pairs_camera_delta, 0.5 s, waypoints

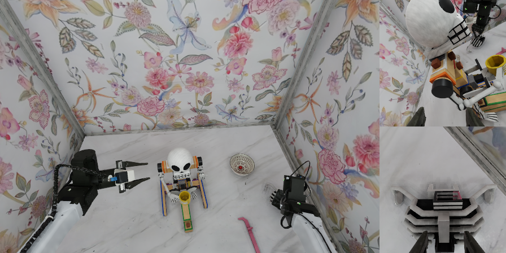R 387 299 794, 35 22 91, 82 40 -41, 39. L -150 152 670, 94 -12 32, 17 98 -14, 46. Camera 866, -2 -70 -72

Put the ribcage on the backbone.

R: position x=+0 y=+1 z=+8 rotation rx=-0.2 ry=-1.3 rz=-0.8 grip=-1 | L: position x=+0 y=+0 z=+0 rotation rx=+0.1 ry=+0.0 rz=+0.0 grip=+1
